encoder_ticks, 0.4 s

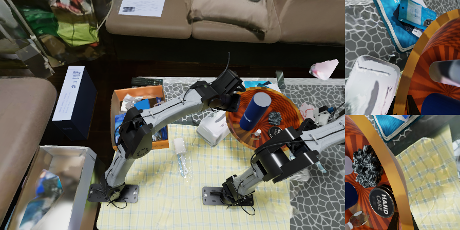R joints -67 96 91 -90 -30 -36, 187 -453 201, 43 25 -87, -42 -79 -44, 11. L joints -56 122 116 -42 2 -36, 316 -245 200, 35 -57 -74, -44 -80 41, 12. Camera -162 -22 899, 52 2 -86, 3 -100 -1
1289,3135,3086,1029,1711,1638,11,1411,3431,3372,1565,2070,1642,12

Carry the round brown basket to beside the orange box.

1440,3103,3041,1117,1691,1792,0,1497,3397,3346,1556,2115,1701,0
